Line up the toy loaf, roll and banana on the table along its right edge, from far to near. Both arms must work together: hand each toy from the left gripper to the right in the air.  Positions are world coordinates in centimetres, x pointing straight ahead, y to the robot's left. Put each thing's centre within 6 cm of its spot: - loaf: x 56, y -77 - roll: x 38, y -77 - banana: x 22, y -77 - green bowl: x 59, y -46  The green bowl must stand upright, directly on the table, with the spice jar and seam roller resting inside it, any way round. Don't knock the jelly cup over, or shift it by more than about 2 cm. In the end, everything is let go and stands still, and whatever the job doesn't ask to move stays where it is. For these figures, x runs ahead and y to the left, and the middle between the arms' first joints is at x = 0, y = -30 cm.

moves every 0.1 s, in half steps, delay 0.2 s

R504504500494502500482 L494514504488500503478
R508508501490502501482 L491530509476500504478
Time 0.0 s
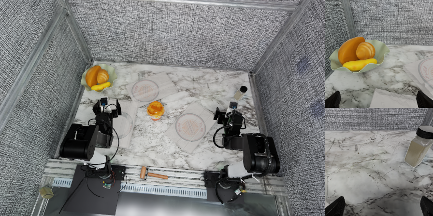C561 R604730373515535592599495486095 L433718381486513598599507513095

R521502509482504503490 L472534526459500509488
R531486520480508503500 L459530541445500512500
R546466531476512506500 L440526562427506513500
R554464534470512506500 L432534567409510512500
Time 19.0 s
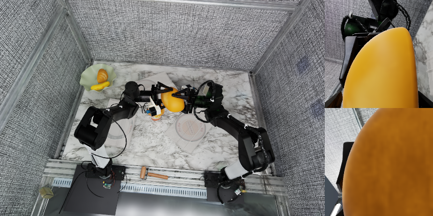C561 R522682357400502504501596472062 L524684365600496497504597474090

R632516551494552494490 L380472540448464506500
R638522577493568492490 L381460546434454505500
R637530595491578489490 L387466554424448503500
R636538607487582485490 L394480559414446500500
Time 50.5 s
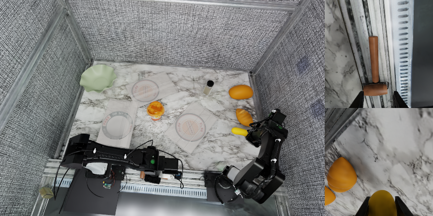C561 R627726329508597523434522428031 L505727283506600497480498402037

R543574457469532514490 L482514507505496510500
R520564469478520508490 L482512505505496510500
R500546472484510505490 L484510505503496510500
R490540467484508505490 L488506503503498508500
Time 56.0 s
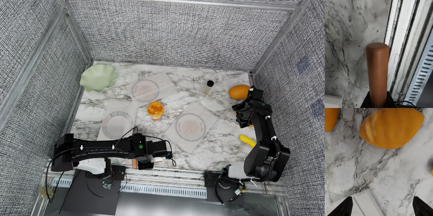C561 R612721357510594532539526412076 L493727300508600501516500401016

R449480604526430470500 L432488591499390490490
R447476606528430470500 L436488593501392488490
R445474608530430468500 L439488596503390486490
R443472610532432466500 L439488602505390484490
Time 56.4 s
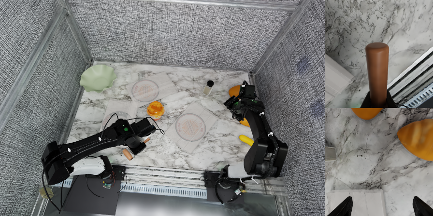C561 R604719369508589545572526435076 L478725318510599507574497433016

R440472612532432466500 L441488608507390483490
R440470612534434464500 L440488618509392481490
R440470612536434463500 L439488629513392481490
R441470606536440463500 L434480645519392479490
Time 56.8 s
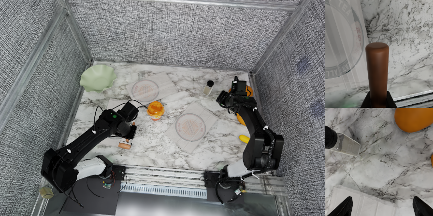C561 R596718382505583556591519464076 L465725333508599512599493486016

R443470600534444466500 L433474657523392478490
R448472590530452470500 L422472674525392478490
R455474579528458474500 L415472684525390478490
R466478562523468480500 L403472693526392476490
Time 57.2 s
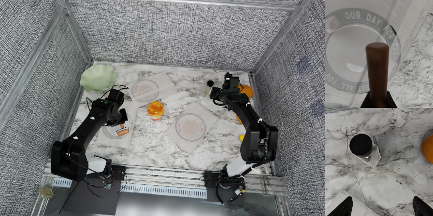C561 R590717392502577564599508488076 L453726351506598519593488535016

R471482550519476485500 L399472695528394476490
R479484540515484491500 L395474696530398476490
R482486533514488495500 L395474694530402476490
R484486531512490497500 L395476692528406476490
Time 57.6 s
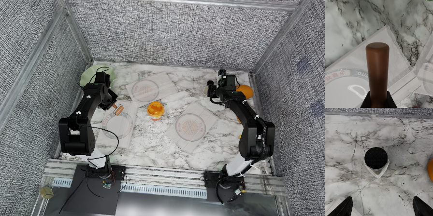C561 R587716398500573568600499502076 L437726378501596529559476577016

R486488529510492499500 L393476690528410474490
R486490527510494499500 L400476673526418476490
R486490527510494499500 L408480655524426476490
R488492523508494499500 L435482609519444481490
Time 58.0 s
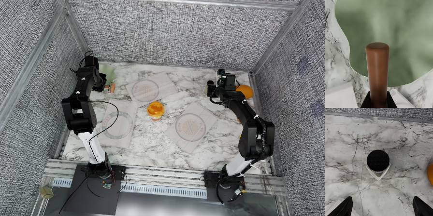C561 R587715399500572570600497504076 L417725413494591541511460591016

R491492515506496500500 L457484577515458485490
R495494508 L480488533507474489490
R496496502 L493488517504484494490
L498490506502490496490
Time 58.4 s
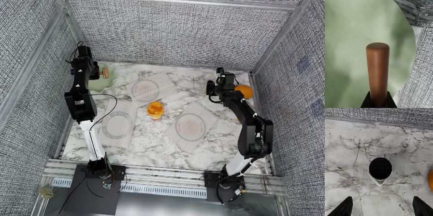C561 R586714402499569572600496506076 L408724429491588547487452587016

L496492506502494498490
L497494508
L497494508
L499494508
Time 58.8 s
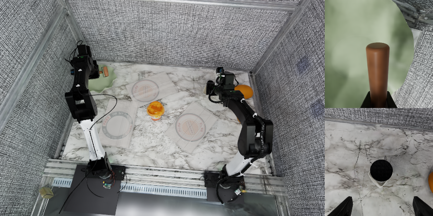C561 R585714402499569572600496506076 L408724428491588546484453587016

L498494506
L498496504
hold
hold
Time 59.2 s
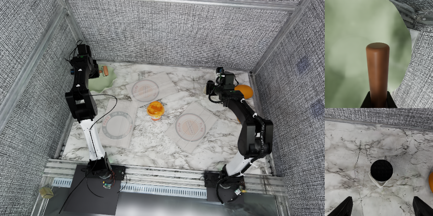C561 R585714402498569572600496506076 L408723429491588547482452586016

hold
R499508510 L496508504
R498514522 L495516510502500502490
R495536548500500502500 L491538521
R495554567 L488556529
R495560569 L486572533
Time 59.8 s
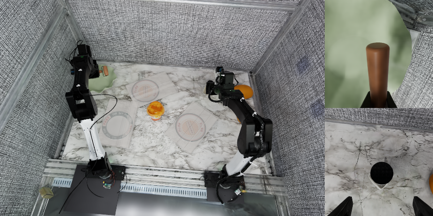C561 R585715404498569572600496506076 L407725430491588547482452586016

R496552560 L486578533
R497530544 L488566531
R498514536 L490546529502500502490
R500502524 L492522527
